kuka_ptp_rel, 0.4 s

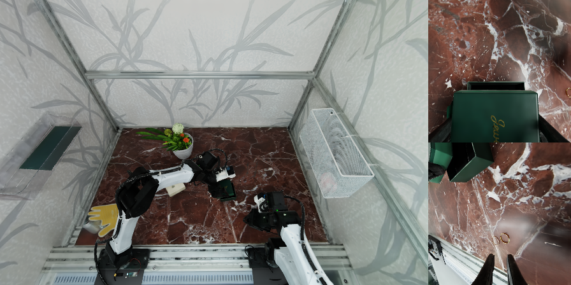R joints 2 41 20 -51 -32 20, 133 -209 57, 22 55 -81, -15 -80 -58, 16. L joints -45 123 86 -23 30 23, 291 -118 55, -7 -67 -74, -97 -13 21, 85. Camera -115 -59 905, 63 -1 -77, -1 -100 0

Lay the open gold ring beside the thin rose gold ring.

R: PTP_REL {A1 8.64, A2 0.59, A3 3.56, A4 1.93, A5 2.47, A6 9.32}
R: GRIP(16.6)
L: PTP_REL {A1 -1.29, A2 0.97, A3 1.45, A4 -0.27, A5 -0.74, A6 -0.72}
L: GRIP(82.0)
